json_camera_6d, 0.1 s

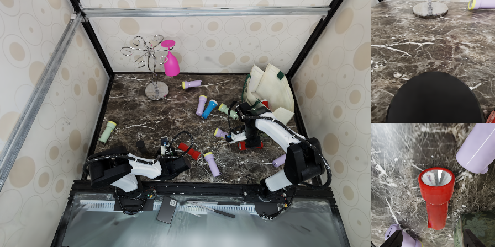R 317 88 976, 23 47 85, -5 -87 49, 67. L -99 116 1008, -14 -57 81, 99 -14 8, 39. Camera 985, -2 -49 -87
{"right": {"position": [0.317, 0.088, 0.976], "rotation": [-0.973, 0.158, 0.170, -0.055, -0.868, 0.494], "gripper": 0.067}, "left": {"position": [-0.099, 0.116, 1.008], "rotation": [-0.067, -0.806, -0.588, 0.987, -0.138, 0.077], "gripper": 0.039}}

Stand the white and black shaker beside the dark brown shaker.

{"right": {"position": [0.319, 0.099, 1.006], "rotation": [-0.972, 0.176, 0.158, -0.078, -0.869, 0.488], "gripper": 0.067}, "left": {"position": [-0.099, 0.116, 1.008], "rotation": [-0.066, -0.807, -0.587, 0.987, -0.138, 0.078], "gripper": 0.000}}
